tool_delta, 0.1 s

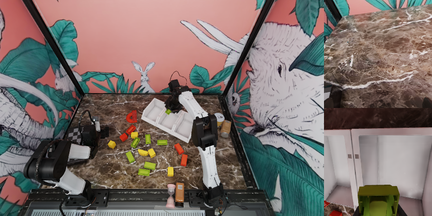R 58 759 604, -22 94 26, 79 33 -51, 30. L -397 805 504, -21 42 88, 97 20 14, 91. Camera 887, 1 77 63, 100 -1 0

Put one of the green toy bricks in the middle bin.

R508494512502499495470
